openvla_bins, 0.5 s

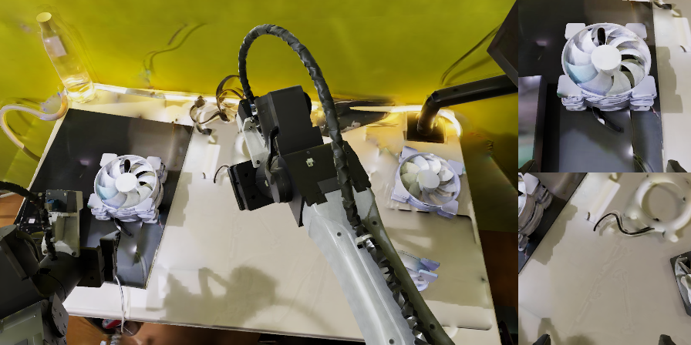R -4 11 654, -31 5 95, 91 -30 31, 65. L -270 102 674, 5 -36 93, 100 6 -3, 79. Camera 754, 0 -52 -85

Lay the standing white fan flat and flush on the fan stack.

172 142 115 123 128 82 178 128 128 129 128 128 128 219
